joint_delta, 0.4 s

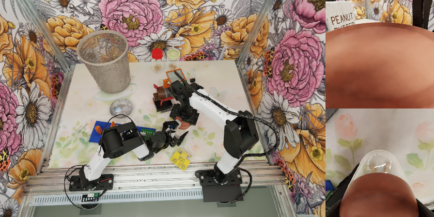R joints 33 97 78 -71 0 57, 254 -140 119, 1 1 -100, -41 -91 -1, 83. L joints -65 128 45 72 -15 -3, 248 -132 49, 63 -75 -17, -77 -64 -1, 84. Camera -155 -19 937, 51 -2 -86, -4 -100 0

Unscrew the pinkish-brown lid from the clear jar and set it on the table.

R500501512482501485496 L501500500504504500496
